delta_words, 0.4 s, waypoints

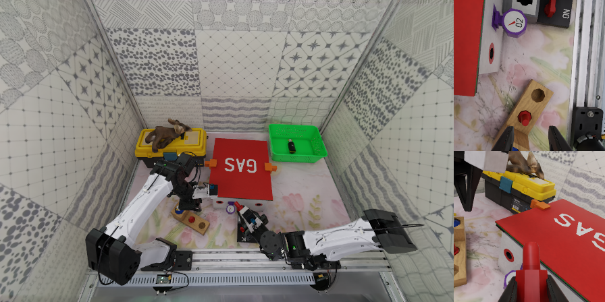R 73 695 267, -56 19 81, 77 -25 59, 25. L -98 704 294, 38 92 -8, 5 -10 -99, 34. Camera 886, 2 77 63, 100 -2 0

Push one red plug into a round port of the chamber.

R right 39 down 51 near 1 tipnear 17 cw 24 tipleft 2 close 25 L left 49 down 86 near 6 tipaway 7 cw 10 tipleft 22 close 1
